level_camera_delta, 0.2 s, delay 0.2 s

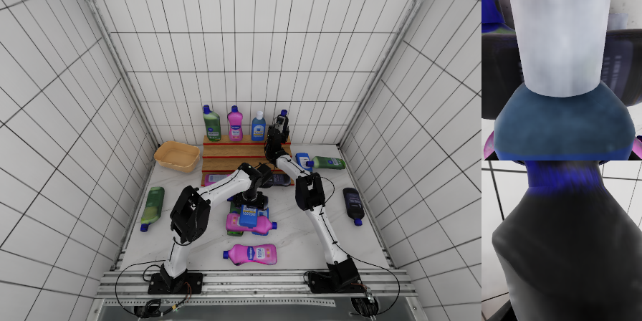R 221 699 830, 42 0 91, 91 0 -42, 63. L 36 790 393, 0 100 0, 99 0 -12, 72. Camera 889, 0 76 64, 100 1 0

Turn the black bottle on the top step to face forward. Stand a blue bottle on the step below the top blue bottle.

R498500499500494500476 L500490500499500500485
